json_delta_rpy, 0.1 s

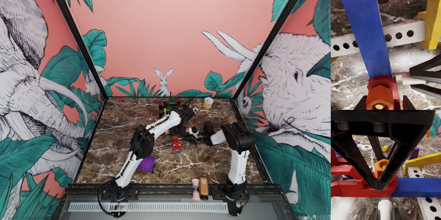R 312 -61 57, -3 99 -13, 100 3 1, 16. L 305 -15 89, 0 1 -100, -15 -99 -1, 39. Camera -118 71 880, 63 -2 -77, 0 -100 2

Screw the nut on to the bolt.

{"right": {"grip": 0.03}}
